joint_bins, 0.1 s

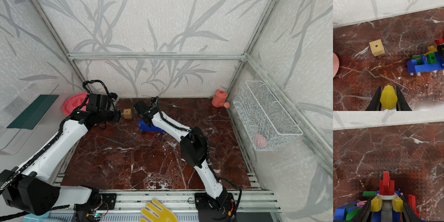R joints 45 131 117 -46 33 42, 457 20 136, 69 -8 -72, -12 -99 0, 39. L joints -13 83 77 -41 0 1, 391 217 231, 66 -15 -74, -22 -97 -1, 17. Camera -53 -57 797, 64 0 -77, 0 -100 0

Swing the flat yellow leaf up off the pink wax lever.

128 128 128 128 128 128 94 128 128 128 128 128 128 30
